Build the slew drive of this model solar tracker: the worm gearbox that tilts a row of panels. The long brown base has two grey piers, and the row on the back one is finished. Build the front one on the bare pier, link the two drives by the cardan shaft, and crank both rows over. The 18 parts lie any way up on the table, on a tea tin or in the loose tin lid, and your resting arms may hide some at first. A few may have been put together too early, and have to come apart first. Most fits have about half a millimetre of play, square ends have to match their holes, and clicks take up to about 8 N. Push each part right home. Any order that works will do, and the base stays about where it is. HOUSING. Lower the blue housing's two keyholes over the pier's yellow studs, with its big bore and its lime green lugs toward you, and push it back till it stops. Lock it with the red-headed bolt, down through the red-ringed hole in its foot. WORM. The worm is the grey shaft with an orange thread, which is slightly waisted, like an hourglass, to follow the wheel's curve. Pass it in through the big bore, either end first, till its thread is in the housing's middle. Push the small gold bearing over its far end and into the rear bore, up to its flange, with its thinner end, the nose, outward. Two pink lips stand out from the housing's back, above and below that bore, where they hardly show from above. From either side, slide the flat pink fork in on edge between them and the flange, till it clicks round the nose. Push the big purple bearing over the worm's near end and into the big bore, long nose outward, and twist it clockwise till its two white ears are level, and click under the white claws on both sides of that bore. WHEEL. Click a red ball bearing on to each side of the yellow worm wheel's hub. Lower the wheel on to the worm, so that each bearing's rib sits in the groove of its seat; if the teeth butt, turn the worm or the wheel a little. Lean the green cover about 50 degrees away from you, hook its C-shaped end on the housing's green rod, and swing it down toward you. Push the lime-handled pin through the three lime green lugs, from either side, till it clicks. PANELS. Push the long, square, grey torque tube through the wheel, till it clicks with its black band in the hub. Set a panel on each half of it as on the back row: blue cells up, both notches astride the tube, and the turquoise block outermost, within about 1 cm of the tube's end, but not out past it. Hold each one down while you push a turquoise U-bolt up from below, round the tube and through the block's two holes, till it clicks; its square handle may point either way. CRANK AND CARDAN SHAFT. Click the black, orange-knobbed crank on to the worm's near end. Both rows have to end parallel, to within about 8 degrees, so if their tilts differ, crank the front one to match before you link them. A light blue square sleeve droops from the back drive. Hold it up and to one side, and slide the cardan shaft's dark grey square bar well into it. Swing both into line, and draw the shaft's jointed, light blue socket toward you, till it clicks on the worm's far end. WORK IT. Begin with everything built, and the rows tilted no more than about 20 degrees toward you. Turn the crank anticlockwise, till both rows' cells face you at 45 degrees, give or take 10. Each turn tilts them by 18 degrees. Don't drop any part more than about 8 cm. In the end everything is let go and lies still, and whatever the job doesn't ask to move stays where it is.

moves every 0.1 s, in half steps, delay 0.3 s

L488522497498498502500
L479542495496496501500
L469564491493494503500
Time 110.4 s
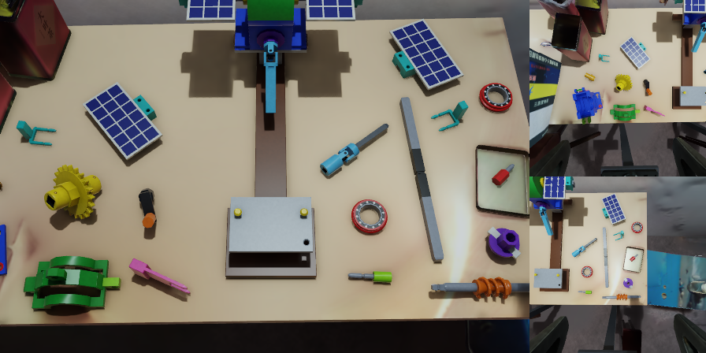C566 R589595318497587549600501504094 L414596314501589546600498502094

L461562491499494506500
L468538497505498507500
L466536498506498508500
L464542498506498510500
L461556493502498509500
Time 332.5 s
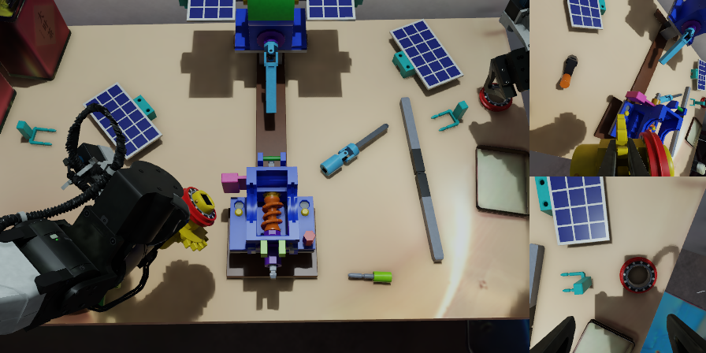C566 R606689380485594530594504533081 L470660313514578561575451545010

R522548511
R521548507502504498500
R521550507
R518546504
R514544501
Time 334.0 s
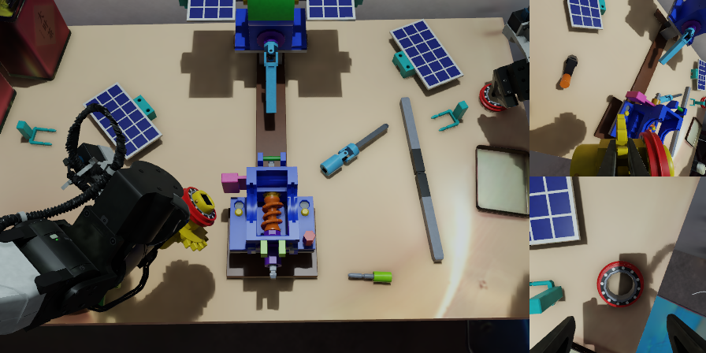C566 R612699383489594532595501532081 L470660313514578561575451545010

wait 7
R497514503502498500508
R494530509503496503508
R493544513503496503505
R491552514503496503500
R489542512501496504500
R489530514503496503500
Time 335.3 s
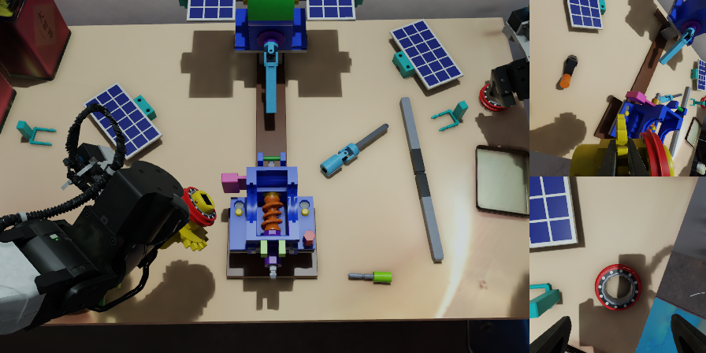C566 R612700384489594533595500532089 L470660313514578561575451545010

R488520516503496503500
R487518513503496503500
R487522511
R487520505
R487520505
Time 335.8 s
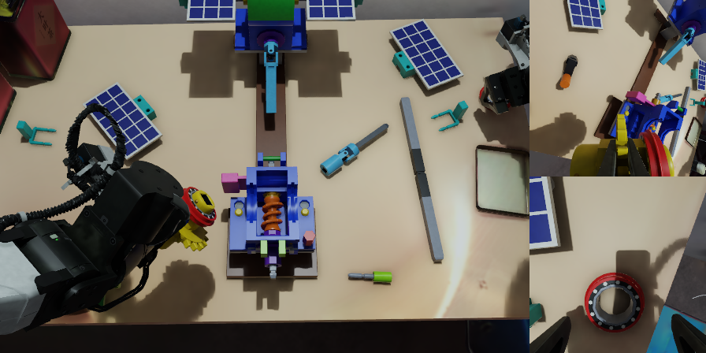C566 R613707386489594533595500532090 L470660313514578561575451545010

R484520507
R486520509
R485518505
R483512502
R483508502
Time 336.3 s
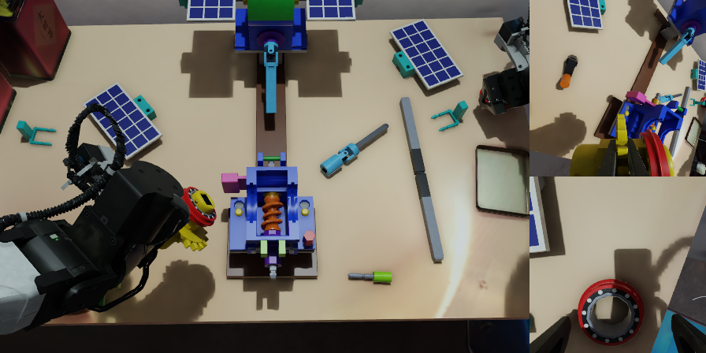C566 R613709387489594534595499532090 L470660313514578561575451545010

R485506505
R483506502
R483508502
R485508503
R488508499
R492506498
hold
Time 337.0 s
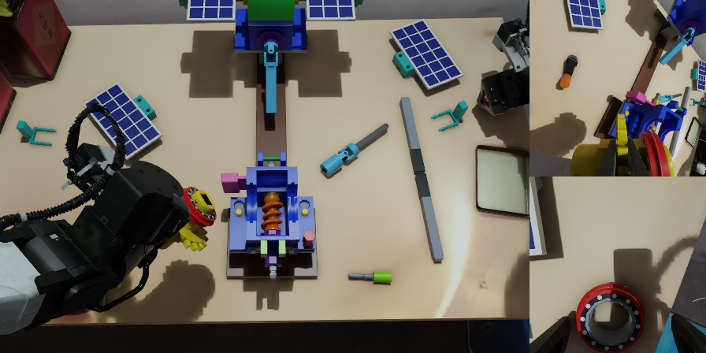C566 R613710387489593534594500533090 L470660313514578561575451545010

hold
R502500500500500500460
R502500500500500500460
R502500500500500500460
R502498500500500500460
